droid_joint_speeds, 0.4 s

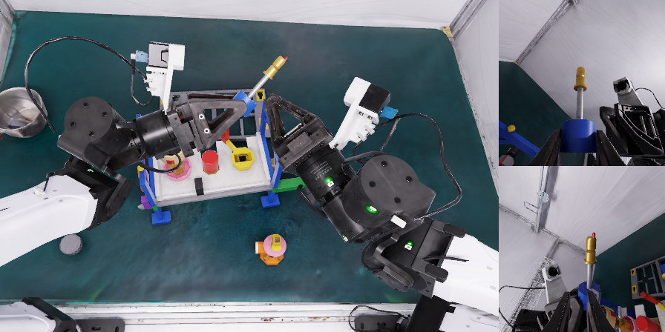R joints 55 63 39 27 24 58, 273 -40 323, 86 50 5, 28 -39 -88, 18. L joints -29 84 38 59 42 -52, 294 15 292, 31 -94 16, -73 -13 67, 30. Camera -14 21 724, 44 -5 -90, -2 -100 5

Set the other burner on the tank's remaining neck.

[0.01, -0.05, -0.02, -0.04, -0.01, -0.01, 0.81, 0.00, 0.00, 0.00, 0.00, 0.00, 0.00, 1.00]
